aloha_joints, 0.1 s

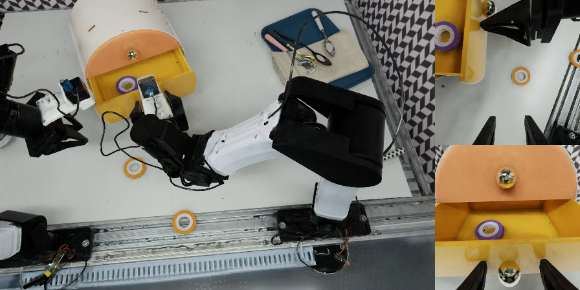R joints 69 102 45 34 48 18, 274 48 141, 92 29 -27, 31 -95 0, 62. L joints -14 59 54 -66 24 49, 188 189 177, 18 -47 -87, -92 -39 1, 31. Camera -109 -67 713, 42 -3 -91, -9 -100 -1
[-0.247, 1.036, 0.947, -1.145, 0.413, 0.852, 0.35, 1.201, 1.774, 0.779, 0.589, 0.843, 0.312, 0.69]

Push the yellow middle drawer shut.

[-0.331, 0.951, 0.859, -1.119, 0.391, 0.790, 0.34, 1.134, 1.863, 0.860, 0.633, 0.764, 0.252, 0.69]
